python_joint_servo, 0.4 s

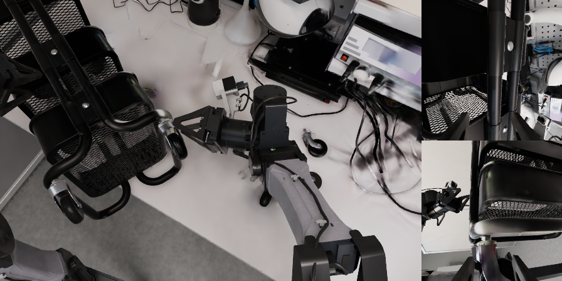R joints 26 108 71 8 -64 51, 348 112 355, -5 98 -20, 19 -19 -96, 45. L joints 48 93 92 -69 41 -18, 316 418 406, 65 -24 -72, 60 -43 68, 49. Camera 70 -39 969, 39 13 -91, 32 -95 0
right.servo_j([0.451, 1.889, 1.237, 0.138, -1.123, 0.896])
right.gripper.move(0.045)
left.servo_j([0.834, 1.627, 1.609, -1.201, 0.712, -0.307])
left.gripper.move(0.049)

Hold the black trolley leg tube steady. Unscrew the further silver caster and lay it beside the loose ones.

right.servo_j([0.458, 1.902, 1.269, 0.153, -1.115, 0.899])
right.gripper.move(0.044)
left.servo_j([0.830, 1.632, 1.597, -1.193, 0.754, -0.315])
left.gripper.move(0.048)
